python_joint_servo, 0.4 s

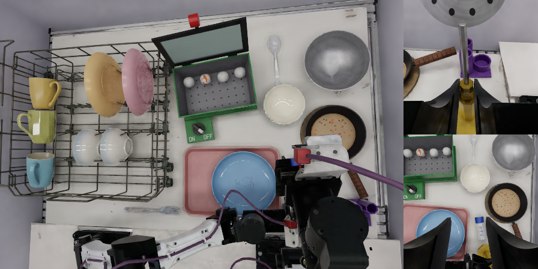R joints 3 64 89 -60 -2 -1, 282 -285 359, 81 7 -58, 9 -100 0, 46. L joints -77 144 97 47 9 0, 131 -369 115, 7 -100 0, -100 -7 0, 16. Camera 288 -206 876, 8 19 -98, 0 -98 -19
right.servo_j([0.058, 1.122, 1.547, -1.043, -0.026, -0.019])
right.gripper.move(0.046)
left.servo_j([-1.341, 2.516, 1.686, 0.827, 0.160, 0.006])
left.gripper.move(0.016)

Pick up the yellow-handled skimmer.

left.servo_j([-1.341, 2.409, 1.724, 0.625, 0.159, 0.008])
left.gripper.move(0.000)
